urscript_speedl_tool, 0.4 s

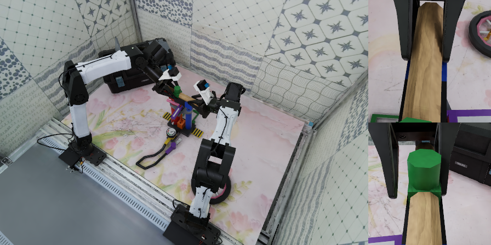R 34 716 578, -80 32 52, 55 2 84, 24. L -38 715 617, 71 57 -42, -50 0 -86, 41. Camera 964, 0 84 55, 100 0 0

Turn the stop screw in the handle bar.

speedl(in_tool([-0.001, 0.000, -0.002, 0.00, 0.00, 0.00]), a=5) # right
rq_move(255) # right
speedl(in_tool([-0.001, -0.003, 0.000, 0.62, 0.00, -0.40]), a=5) # left
rq_move(136) # left
